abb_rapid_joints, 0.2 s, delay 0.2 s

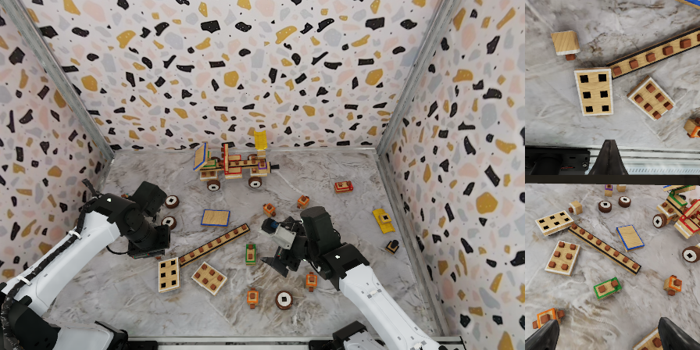R joints 24 58 43 -28 -28 -32, 235 -110 182, 39 70 -59, 90 -41 11, 91. L joints -23 81 71 -75 4 -33, 228 194 159, 7 -9 -99, 17 -98 10, 0. Camera -118 -107 907, 63 2 -77, 0 -100 -3
T_ROB_R: MoveAbsJ [24.3,58.5,43.4,-28.1,-28.4,-31.6], vmax, fine, tool0;
T_ROB_R: g_MoveTo 91.1;
T_ROB_L: MoveAbsJ [-23.2,81.0,71.4,-75.1,3.7,-33.0], vmax, fine, tool0;
T_ROB_L: g_MoveTo 0.0;

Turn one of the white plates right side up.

T_ROB_R: MoveAbsJ [24.3,58.5,43.3,-28.1,-28.8,-31.5], vmax, fine, tool0;
T_ROB_R: g_MoveTo 91.5;
T_ROB_L: MoveAbsJ [-22.6,83.6,56.9,-63.0,0.8,-34.5], vmax, fine, tool0;
T_ROB_L: g_MoveTo 40.0;
